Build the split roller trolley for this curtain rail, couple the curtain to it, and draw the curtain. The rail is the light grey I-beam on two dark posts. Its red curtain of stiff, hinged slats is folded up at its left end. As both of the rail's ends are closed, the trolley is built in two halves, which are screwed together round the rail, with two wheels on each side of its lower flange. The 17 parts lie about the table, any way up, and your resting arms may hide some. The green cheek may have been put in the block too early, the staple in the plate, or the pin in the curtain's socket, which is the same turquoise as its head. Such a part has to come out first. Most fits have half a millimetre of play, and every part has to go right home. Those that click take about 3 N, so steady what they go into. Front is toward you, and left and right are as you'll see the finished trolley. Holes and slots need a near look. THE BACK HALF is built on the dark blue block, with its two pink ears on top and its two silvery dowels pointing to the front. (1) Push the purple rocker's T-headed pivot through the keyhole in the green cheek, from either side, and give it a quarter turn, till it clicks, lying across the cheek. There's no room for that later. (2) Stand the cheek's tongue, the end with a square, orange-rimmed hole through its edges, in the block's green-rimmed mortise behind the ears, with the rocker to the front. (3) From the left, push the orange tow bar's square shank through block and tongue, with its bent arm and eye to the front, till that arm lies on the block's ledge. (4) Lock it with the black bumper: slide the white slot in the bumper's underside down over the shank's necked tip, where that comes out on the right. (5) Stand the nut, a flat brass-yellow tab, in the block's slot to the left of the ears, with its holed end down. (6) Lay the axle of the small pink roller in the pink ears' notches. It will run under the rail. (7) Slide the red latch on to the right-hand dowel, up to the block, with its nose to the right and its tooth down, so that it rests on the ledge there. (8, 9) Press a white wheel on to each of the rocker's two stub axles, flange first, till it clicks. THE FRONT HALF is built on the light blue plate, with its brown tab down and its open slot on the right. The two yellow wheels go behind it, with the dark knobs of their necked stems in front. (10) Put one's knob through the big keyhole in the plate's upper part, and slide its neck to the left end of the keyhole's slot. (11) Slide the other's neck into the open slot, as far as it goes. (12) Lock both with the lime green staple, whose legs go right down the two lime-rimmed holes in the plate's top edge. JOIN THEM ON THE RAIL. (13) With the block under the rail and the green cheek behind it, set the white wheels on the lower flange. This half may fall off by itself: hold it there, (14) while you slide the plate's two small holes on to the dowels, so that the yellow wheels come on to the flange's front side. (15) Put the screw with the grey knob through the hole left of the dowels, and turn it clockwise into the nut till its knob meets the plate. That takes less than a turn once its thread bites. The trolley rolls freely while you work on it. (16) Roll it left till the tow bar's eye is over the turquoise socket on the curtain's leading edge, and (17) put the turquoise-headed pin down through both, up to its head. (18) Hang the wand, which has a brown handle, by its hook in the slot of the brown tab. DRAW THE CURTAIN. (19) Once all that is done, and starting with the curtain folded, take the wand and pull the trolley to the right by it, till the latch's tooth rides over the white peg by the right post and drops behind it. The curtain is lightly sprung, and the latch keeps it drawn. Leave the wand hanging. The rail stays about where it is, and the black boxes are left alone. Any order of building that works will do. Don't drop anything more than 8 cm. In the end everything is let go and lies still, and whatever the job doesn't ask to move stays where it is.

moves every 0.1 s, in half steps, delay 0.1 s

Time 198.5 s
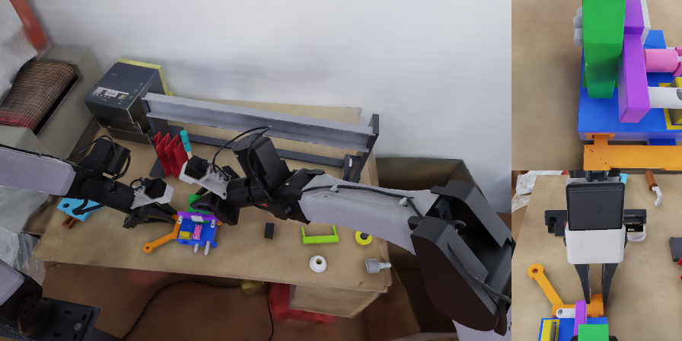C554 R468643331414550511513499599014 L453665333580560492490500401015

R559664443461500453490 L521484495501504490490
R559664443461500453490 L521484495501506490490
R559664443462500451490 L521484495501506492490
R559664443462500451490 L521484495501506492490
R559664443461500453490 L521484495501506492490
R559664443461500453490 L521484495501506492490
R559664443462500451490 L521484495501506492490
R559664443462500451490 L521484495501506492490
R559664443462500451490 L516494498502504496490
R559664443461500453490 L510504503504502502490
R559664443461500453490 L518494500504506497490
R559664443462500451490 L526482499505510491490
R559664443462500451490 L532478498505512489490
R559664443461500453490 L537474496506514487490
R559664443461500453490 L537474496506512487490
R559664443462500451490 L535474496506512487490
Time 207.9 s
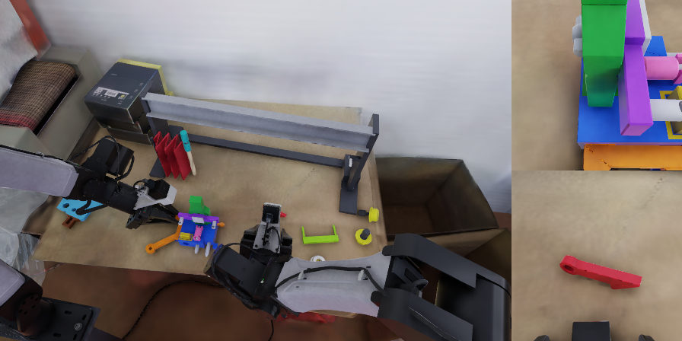C554 R509664325515549586599499483051 L455664332580559491488501401015

hold
hold
hold
R502500500500500500460
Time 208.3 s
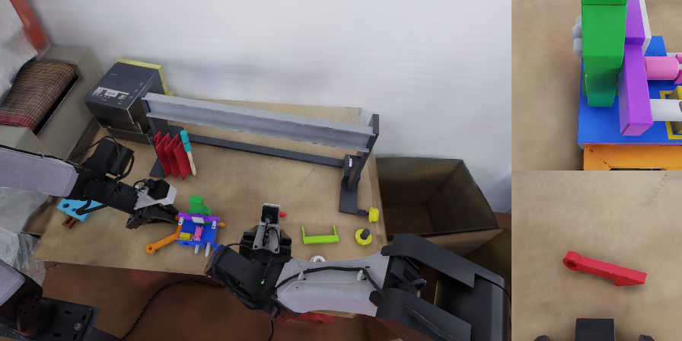C554 R508665325514549586599500484051 L455664332580559491488501401015

R502500500500500500460
R502500500500500500475
R502498500500500500489
R502498500500500500489
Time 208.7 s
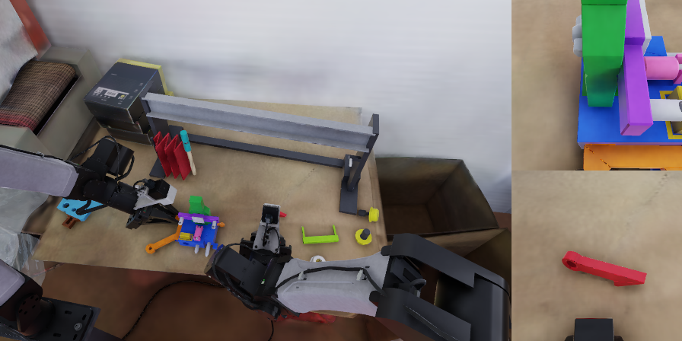C554 R509665325514549586599500484019 L455664332580559491488501401015

R502498500500500500489
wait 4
R502490498498500498490
R504482497
R496464500498496498490
R483444504498490500490
R471428503498468502490
R458414501499448510490
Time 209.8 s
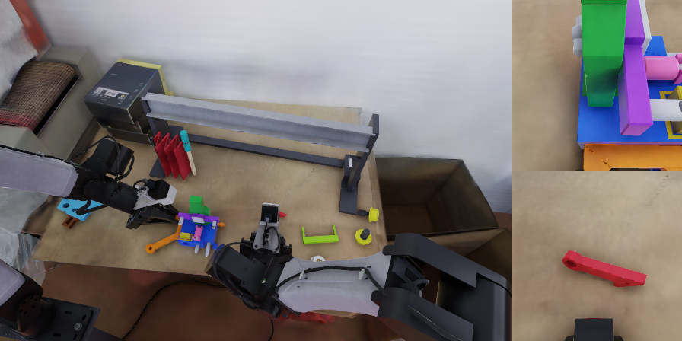C554 R509663325510552585599495491019 L455664332580559491488501401015

R449408504504426513490
R432404510512412514490
R420414512515402512490
R408418511515396510490
